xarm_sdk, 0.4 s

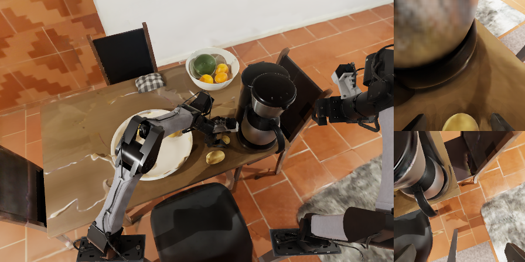R 274 -353 310, 48 0 -88, 1 -100 0, 92. L 383 -97 27, -12 -75 -65, -97 22 -8, 67. Camera -127 29 848, 56 -1 -83, -3 -100 -1
right.set_servo_cartesian([274.3, -353.3, 309.6, 179.8, -28.9, 0.6])
right.set_gripper_position(850)
left.set_servo_cartesian([382.5, -97.5, 26.9, -172.8, -49.1, -108.4])
left.set_gripper_position(622)

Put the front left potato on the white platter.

right.set_servo_cartesian([274.4, -353.3, 309.8, 179.8, -29.0, 0.6])
left.set_servo_cartesian([382.0, -91.7, 17.6, -174.6, -47.7, -105.7])
left.set_gripper_position(257)
